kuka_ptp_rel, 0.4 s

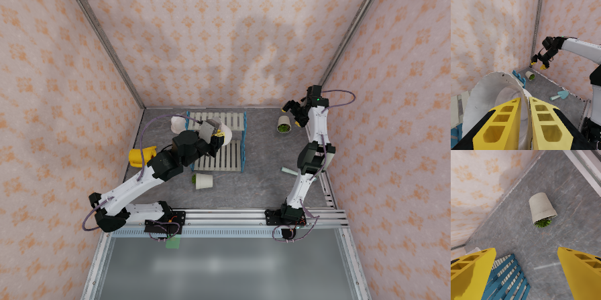R joints -12 119 122 -66 -18 29, 495 -360 207, 48 20 -85, -49 -75 -45, 93. L joints -52 66 76 -23 -12 -9, 245 15 401, 71 -67 -23, -66 -74 11, 11. Camera -160 -4 985, 50 0 -87, 0 -100 -1

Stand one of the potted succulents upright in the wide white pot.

R: PTP_REL {A1 -2.55, A2 7.96, A3 6.78, A4 0.66, A5 -2.77, A6 -5.42}
L: PTP_REL {A1 4.47, A2 4.98, A3 9.52, A4 -8.30, A5 1.37, A6 8.65}
L: GRIP(0.4)
